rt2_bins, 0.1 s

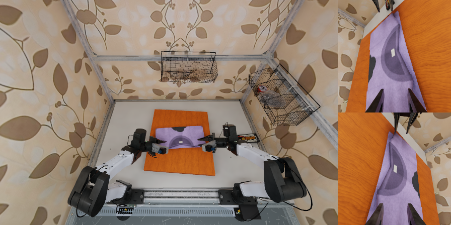R 270 -118 140, 22 89 -41, 71 14 69, 31. L 258 97 136, 34 -81 -48, -75 7 -66, 31. Camera -124 60 913, 63 1 -78, 1 -100 -1

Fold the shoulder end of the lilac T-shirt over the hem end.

0 128 128 127 128 128 128 168 128 128 127 128 128 127 169
